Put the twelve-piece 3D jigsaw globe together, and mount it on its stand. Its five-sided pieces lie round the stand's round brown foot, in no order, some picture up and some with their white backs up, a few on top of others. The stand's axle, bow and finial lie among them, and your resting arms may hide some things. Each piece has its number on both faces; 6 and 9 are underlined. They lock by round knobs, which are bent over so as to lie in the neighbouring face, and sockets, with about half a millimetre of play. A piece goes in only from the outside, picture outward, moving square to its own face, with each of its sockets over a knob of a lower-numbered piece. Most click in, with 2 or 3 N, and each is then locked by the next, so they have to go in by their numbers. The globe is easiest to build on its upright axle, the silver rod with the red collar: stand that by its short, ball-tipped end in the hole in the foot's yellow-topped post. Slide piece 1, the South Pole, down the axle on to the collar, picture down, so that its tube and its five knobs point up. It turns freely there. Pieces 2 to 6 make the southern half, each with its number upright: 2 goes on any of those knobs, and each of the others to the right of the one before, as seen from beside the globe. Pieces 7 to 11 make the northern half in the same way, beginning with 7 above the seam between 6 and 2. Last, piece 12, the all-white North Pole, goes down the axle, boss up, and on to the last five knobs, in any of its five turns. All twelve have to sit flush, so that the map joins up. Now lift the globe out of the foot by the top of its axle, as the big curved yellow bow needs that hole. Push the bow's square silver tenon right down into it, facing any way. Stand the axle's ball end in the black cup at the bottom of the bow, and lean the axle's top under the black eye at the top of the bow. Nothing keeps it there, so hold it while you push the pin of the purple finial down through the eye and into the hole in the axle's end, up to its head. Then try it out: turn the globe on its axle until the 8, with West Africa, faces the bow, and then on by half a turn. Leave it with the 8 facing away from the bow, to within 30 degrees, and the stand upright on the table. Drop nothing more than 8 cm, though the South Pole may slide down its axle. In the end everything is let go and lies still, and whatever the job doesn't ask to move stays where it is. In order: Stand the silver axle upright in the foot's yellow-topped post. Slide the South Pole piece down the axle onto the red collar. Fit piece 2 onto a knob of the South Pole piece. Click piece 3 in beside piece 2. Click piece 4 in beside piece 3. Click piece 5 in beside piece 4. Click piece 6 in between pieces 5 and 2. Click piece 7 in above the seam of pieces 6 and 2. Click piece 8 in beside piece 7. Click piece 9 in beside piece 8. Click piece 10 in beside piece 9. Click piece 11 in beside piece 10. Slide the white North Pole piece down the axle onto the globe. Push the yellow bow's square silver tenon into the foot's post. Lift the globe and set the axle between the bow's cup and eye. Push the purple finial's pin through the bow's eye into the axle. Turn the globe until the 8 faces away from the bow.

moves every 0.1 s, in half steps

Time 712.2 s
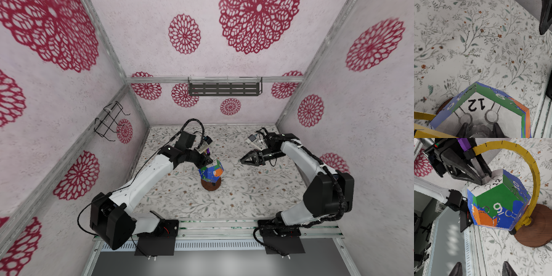C550 R540641329406531487515573567036 L505647333574565517550464421022

L511502502
L508500500
L506500501
hold
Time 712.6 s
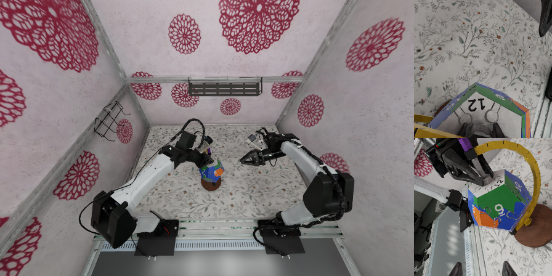C550 R540641329406531487515573567036 L506647333574565517549464421022

hold
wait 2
L502498500502502500514
L502498500502502500512
L500498498502502500511
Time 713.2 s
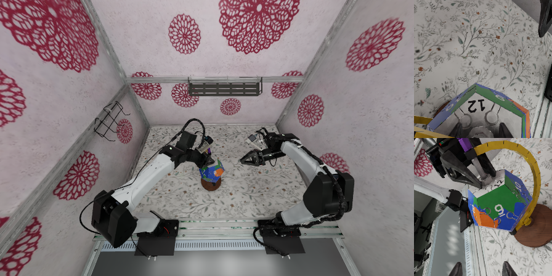C550 R540641329406531487515573567036 L506647333575564516549463421033

L500498498
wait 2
L500498498500500500509
L500498498500500500509
L498498500500500500505
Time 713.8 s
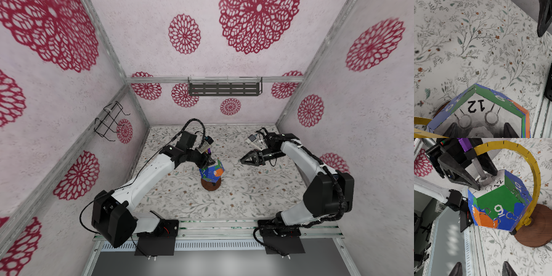C550 R540641329406531487515573567036 L506647333575564516548463420041

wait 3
L490494500
L482490501
L475484499
L471476497
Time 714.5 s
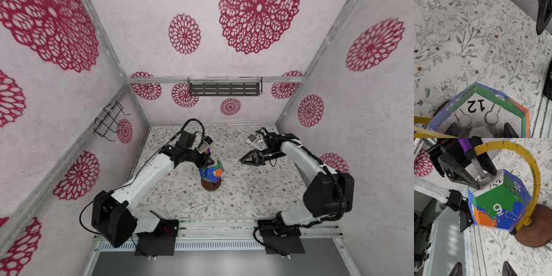C550 R540641329406531487515573567036 L505647333575564515547463420041

L466468494
L462460493
L452448493504496499500
L444436494508496499500
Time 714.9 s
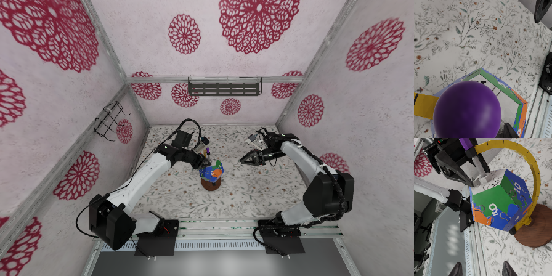C550 R540641329406531487515573567036 L500646330574567511548460422041

L460436501511496496500
L479442506515498495500
L492454510515498493500
L495460515513498493500
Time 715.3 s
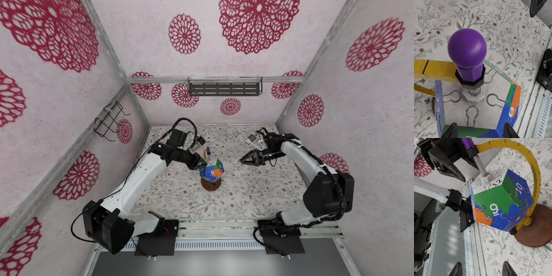C550 R540641329406531487515573567036 L496644328573567510548459422041

L497458519515496493500
L498458521515496493500
L497460519515496493500
L499470516513498495500
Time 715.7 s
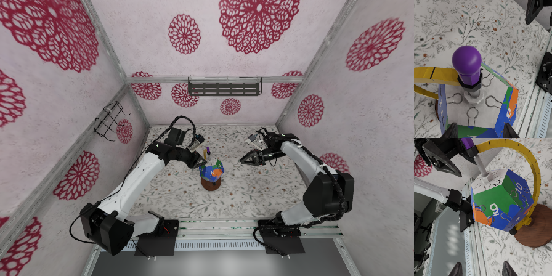C550 R540641329406531487515573567036 L495640329574566513548461421041

L500482512509498496500
L503492507
L501498506
hold
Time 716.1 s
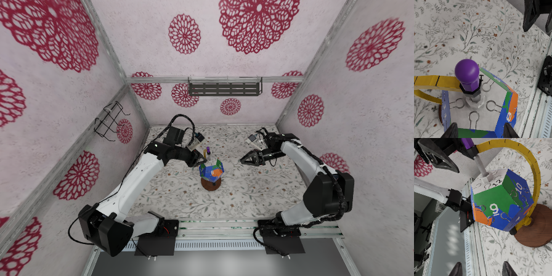C550 R540641329406531487515573567036 L496638330575564516548463420041

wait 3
L500504500
L500504500
L500504498
L500504498
L500504498
L500504498
L500504498
L500504498
L500504498
L500504500
L475522507491494508494
L452538515484488513494
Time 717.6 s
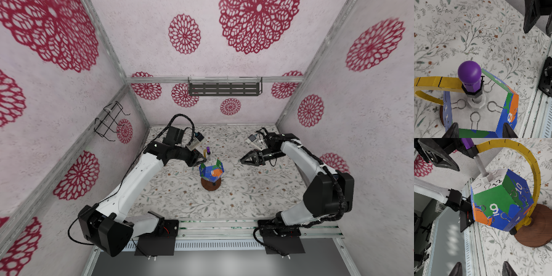C550 R540641329406531487515573567036 L494638331575564517550463421038

L452540515482488514500
L443552511477486519492
L436558508473486521492
L436554506475486519500
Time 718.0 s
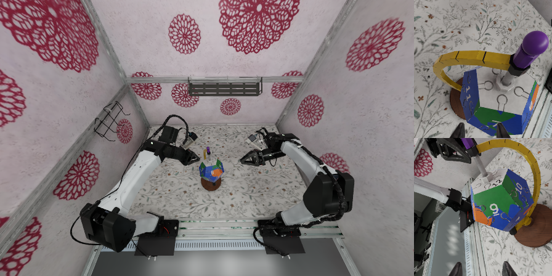C550 R540641329406531487515573567036 L486643334570569518559459430029

L429556501471486520492
L426558496467488520492
L436552494469490518500
L442560493466492516492
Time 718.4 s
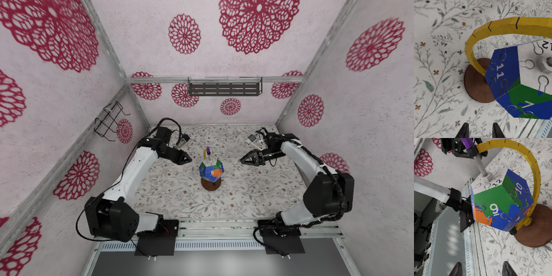C550 R540641329406531487515573567036 L476650335564576514567455442020

L450562493466496515493
L467576498465500511490
L488588502463504507494
L500574500470508504500
